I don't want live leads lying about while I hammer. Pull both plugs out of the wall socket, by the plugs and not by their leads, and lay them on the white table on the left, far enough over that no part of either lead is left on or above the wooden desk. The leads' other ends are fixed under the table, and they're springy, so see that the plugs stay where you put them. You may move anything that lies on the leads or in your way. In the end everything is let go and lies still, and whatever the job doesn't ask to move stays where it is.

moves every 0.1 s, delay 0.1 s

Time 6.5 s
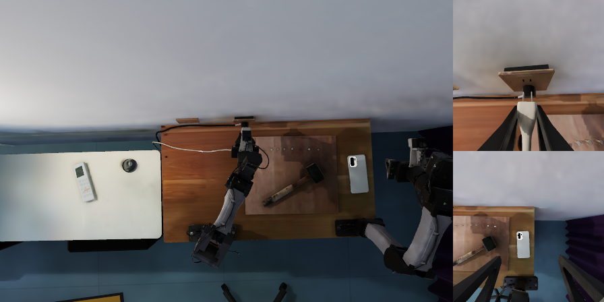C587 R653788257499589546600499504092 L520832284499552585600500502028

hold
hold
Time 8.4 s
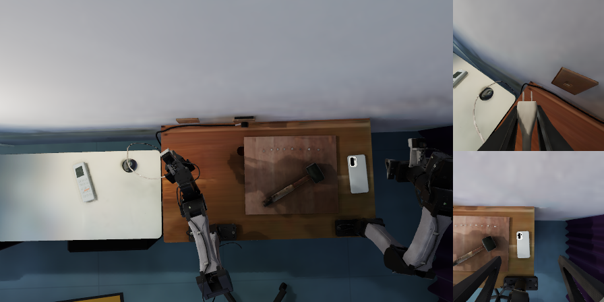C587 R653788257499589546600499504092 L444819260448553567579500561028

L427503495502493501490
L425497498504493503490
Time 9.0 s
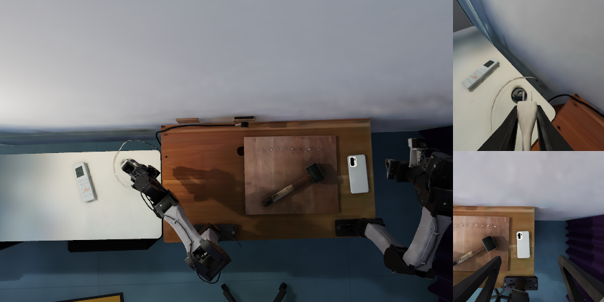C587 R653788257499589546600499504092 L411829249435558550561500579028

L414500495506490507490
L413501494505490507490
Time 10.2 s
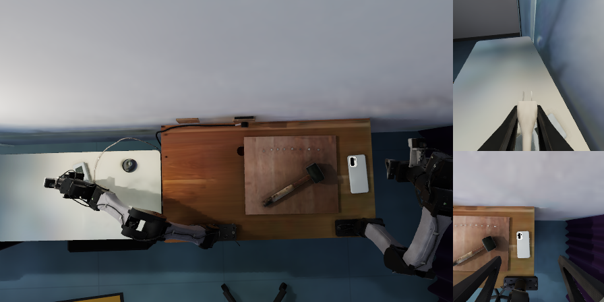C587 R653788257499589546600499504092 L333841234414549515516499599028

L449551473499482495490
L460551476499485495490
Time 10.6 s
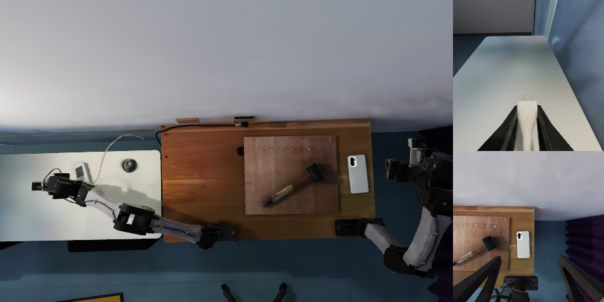C587 R653788257499589546600499504092 L316853229413549500500499600028

L489543484499495496490
L493532487500497497490
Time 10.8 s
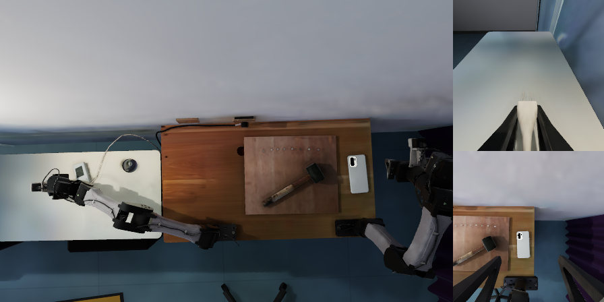C587 R653788257499589546600499504092 L315857228414550498498500600028

L494523489
L495517489
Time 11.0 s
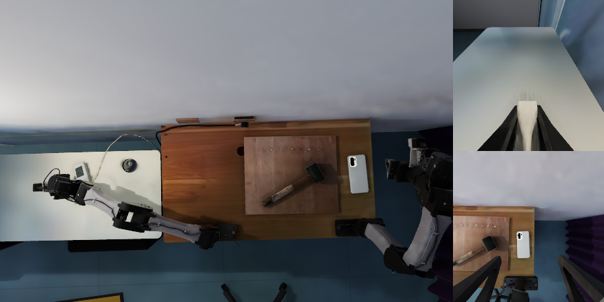C587 R653788257499589546600499504092 L314860228414551497497500600028

L494515490
L494516490
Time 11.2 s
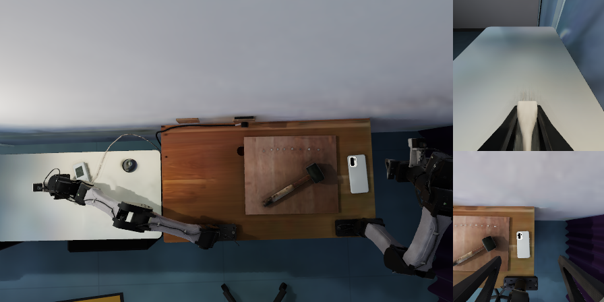C587 R653788257499589546600499504092 L314860228414551497497500600028

L495516490
L497517490
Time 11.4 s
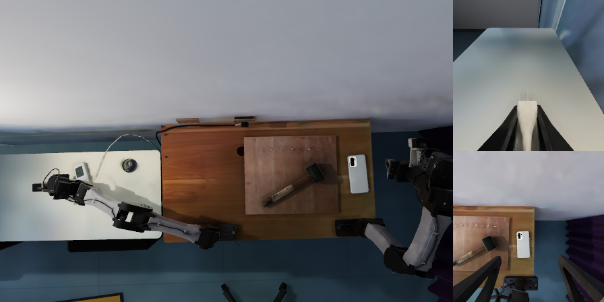C587 R653788257499589546600499504092 L313860227414551497496499600028

L499513493
L499505498
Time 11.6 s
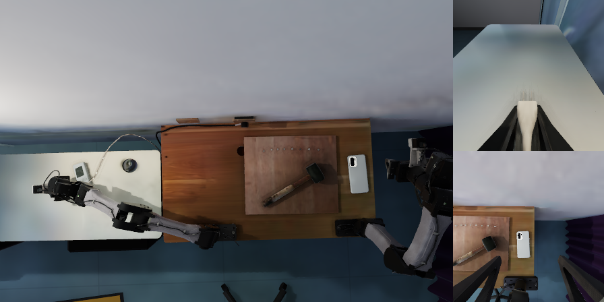C587 R653788257499589546600499504092 L313864225415552496495500600028

L499498502
L499495504
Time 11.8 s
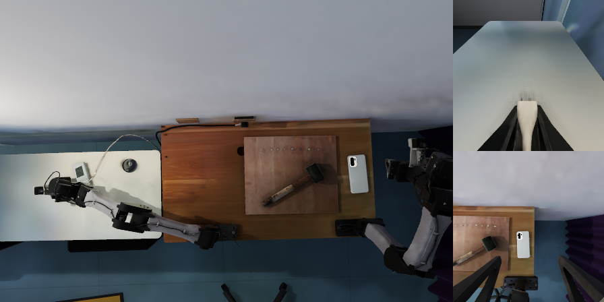C587 R653788257499589546600499504092 L313864225415553495495500600028

L500497504
L500499503
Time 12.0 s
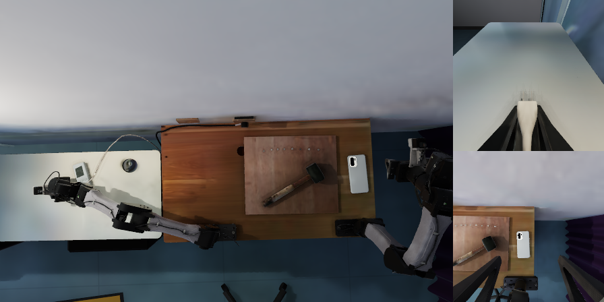C587 R653788257499589546600499504092 L313864225415552495495500600028

L500499503
L500499503
L501499503
L501500503
L501500502
hold
L500500501500500500531
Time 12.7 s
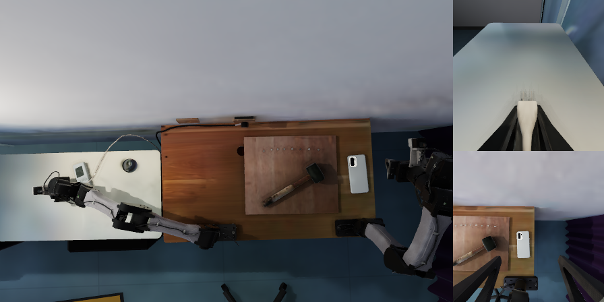C587 R653788257499589546600499504092 L313864225415552496495500600028

L500500501500500500531
L500500500500500500526
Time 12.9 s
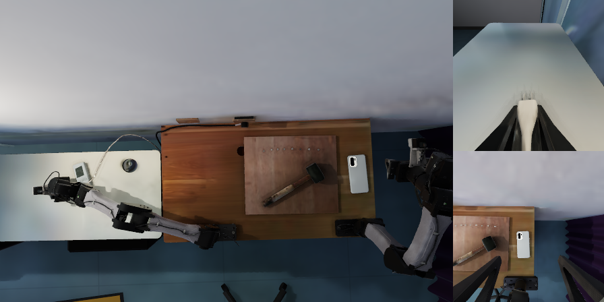C587 R653788257499589546600499504092 L313864225415552496495500600044

hold
hold
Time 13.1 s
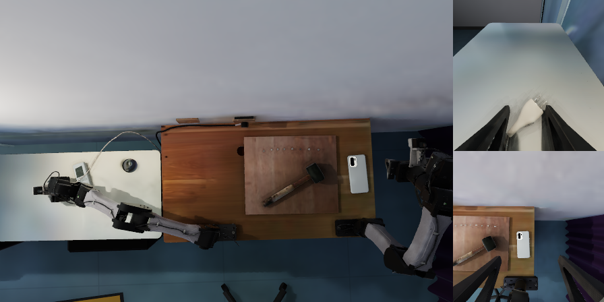C587 R653788257499589546600499504092 L313864225415552496495500600057

hold
L505487501
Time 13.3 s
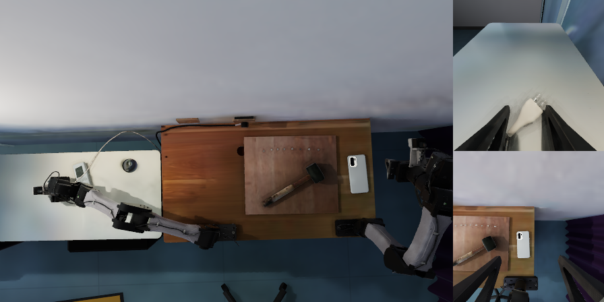C587 R653788257499589546600499504092 L313864225415552496495500600057

L509474501
L521455502500502500500
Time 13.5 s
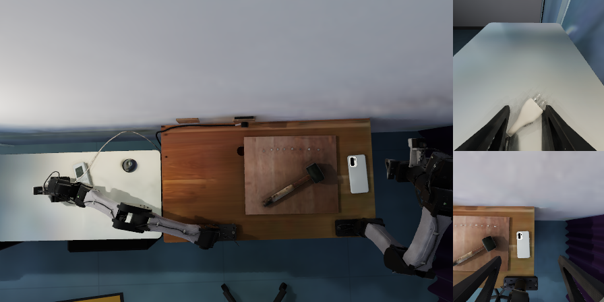C587 R653788257499589546600499504092 L313865224415553495495500600057

L529428505501503502500
L548423514502509505500
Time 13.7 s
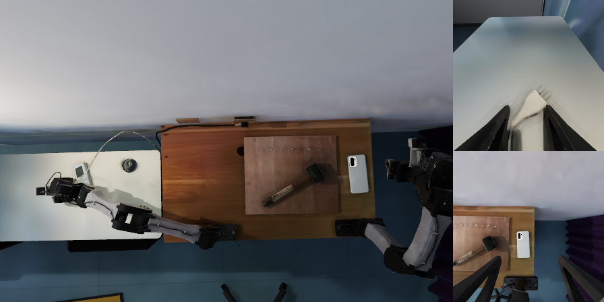C587 R653788257499589546600499504092 L319863223418557494495502600057

L562426525504515508500
L575443532504520509500
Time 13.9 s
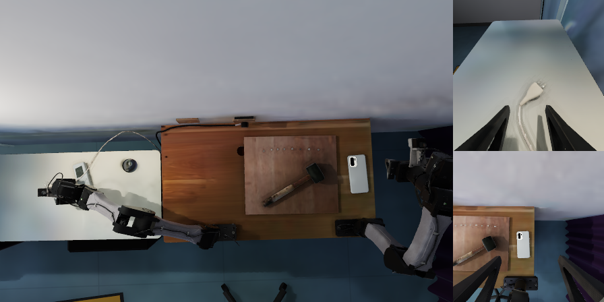C587 R653788257499589546600499504092 L329853224418557498498501600057

L576455536504524509500
L576461536504526510500
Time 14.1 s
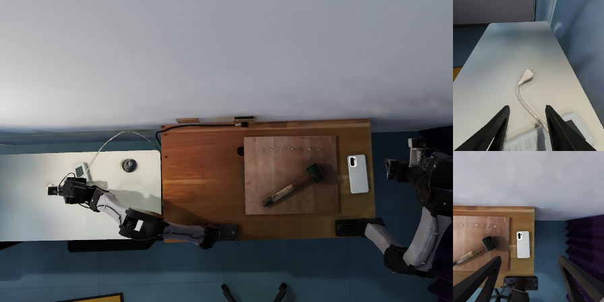C587 R653788257499589546600499504092 L343850228418557507508500600057

L576459535504527511500
L577456534505527511500
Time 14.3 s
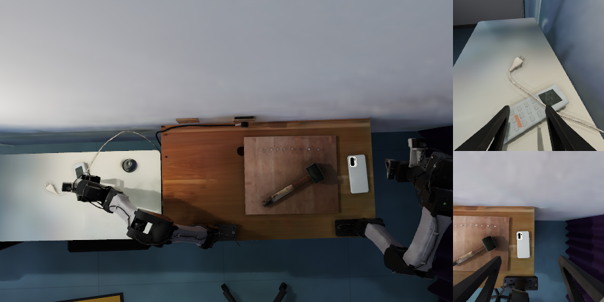C587 R653788257499589546600499504092 L353849231419557514516499599057

L578455535505527512500
L579457535505527511500
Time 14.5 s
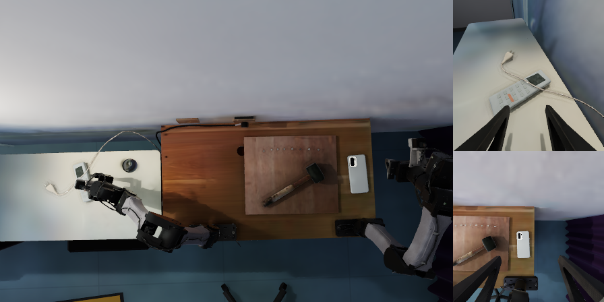C587 R653788257499589546600499504092 L366845234420555524528498596057

L582463534504527510500
L583467532504527509500
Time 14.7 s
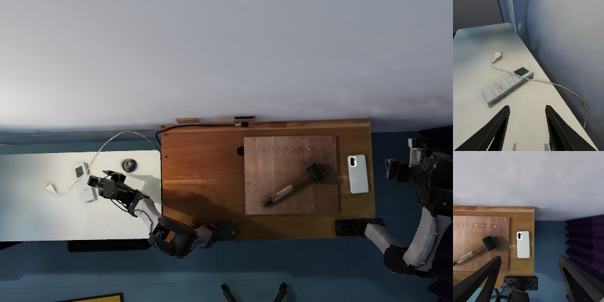C587 R653788257499589546600499504092 L379841239422553535539497592057

L585470530504527508500
L586472528504527508500
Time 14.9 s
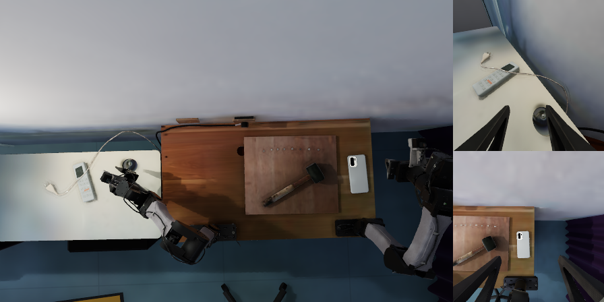C587 R653788257499589546600499504092 L393838244426550545550497586057

L587474527503526507500
L589479526503525506500
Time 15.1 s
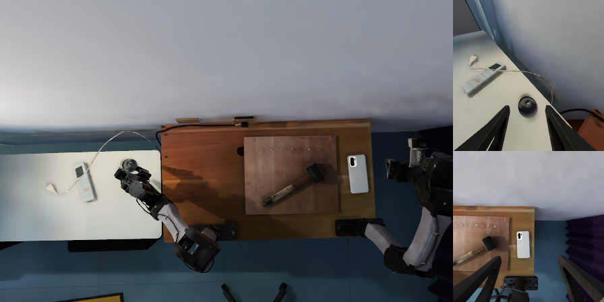C587 R653788257499589546600499504092 L406834248431547555561496579057

L590486523502524505500
L590495519500523503500
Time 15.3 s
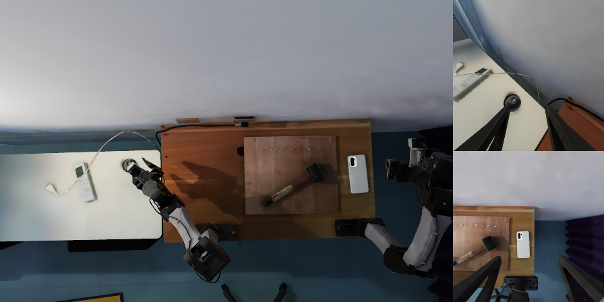C587 R653788257499589546600499504092 L420829254438543566572496570057

L588501515499521502500
L584504512499518502500
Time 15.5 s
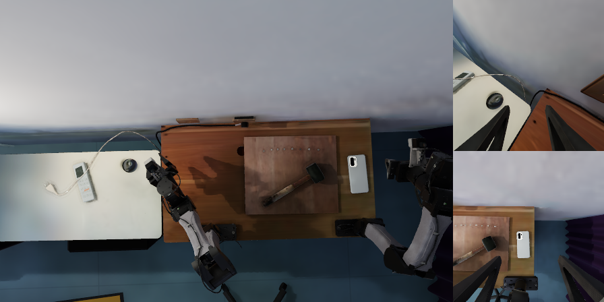C587 R653788257499589546600499504092 L436827259448540576582496558057

L580506509499516502500
L576508507500513502500
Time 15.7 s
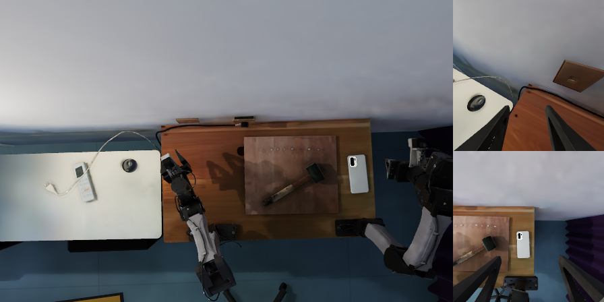C587 R653788257499589546600499504092 L455827264462539584591498542057

L573508507501512502500
L572509507502511502500
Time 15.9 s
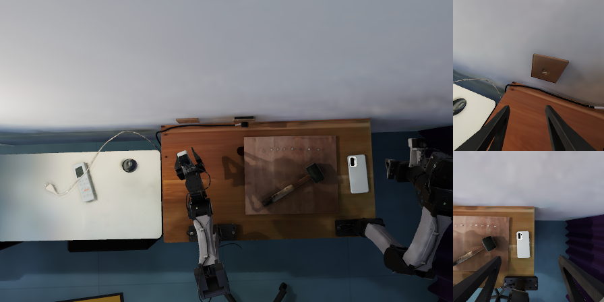C587 R653788257499589546600499504092 L466828266469540587594498534057

L569507509504510502500
L568506511506509501500
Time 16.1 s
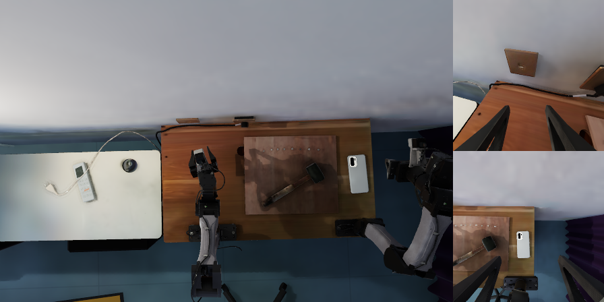C587 R653788257499589546600499504092 L484831269481540590598499521057

L567504513507509501500
L565499516509509500500
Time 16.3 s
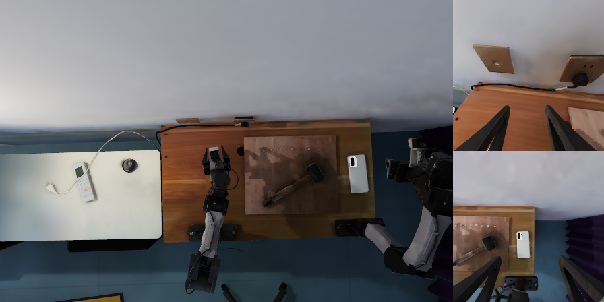C587 R653788257499589546600499504092 L498835270489541590599501511057

L563493521511508499500
L551489535512504498500
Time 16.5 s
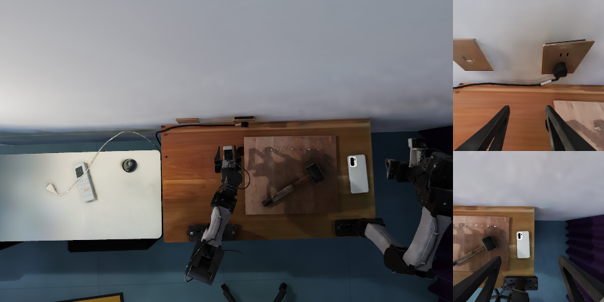C587 R653788257499589546600499504092 L506838271494542590600503505057

L541489545512501497500
L524491547511498496500
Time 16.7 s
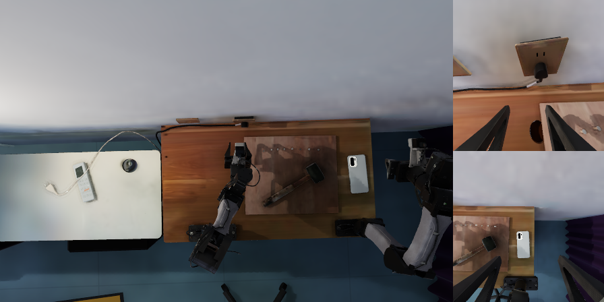C587 R653788257499589546600499504092 L516840277499541591600503500057

L515493543510497496500
L506491535508497497500
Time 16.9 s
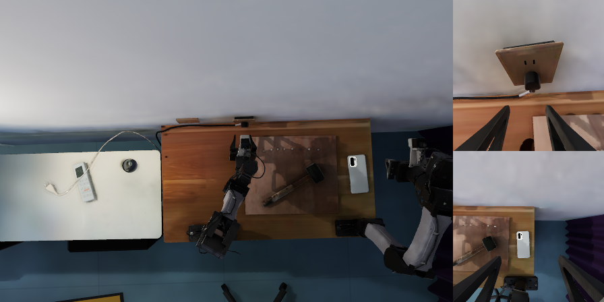C587 R653788257499589546600499504092 L520842284499539592600502500057

L501491531507497497500
L496489521506497498500
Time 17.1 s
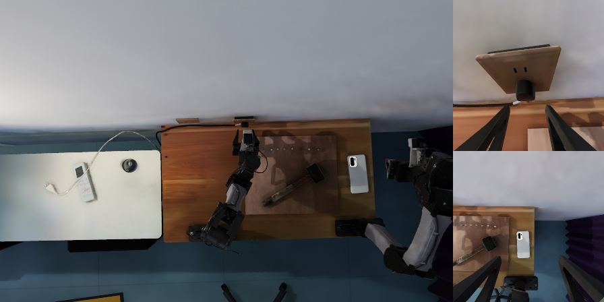C587 R653788257499589546600499504092 L522843290499537593600501501057

L495490512505498499500
L497491505504500499500
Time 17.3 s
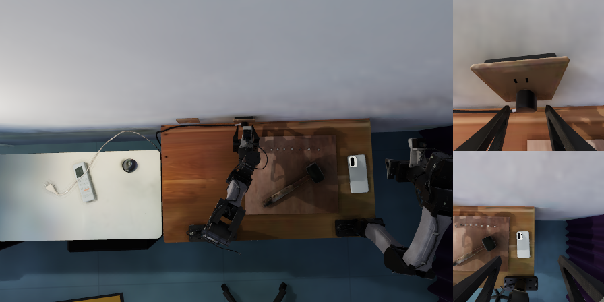C587 R653788257499589546600499504092 L522842292498536593600501502057

L497491504504500499500
L497492504503500499500
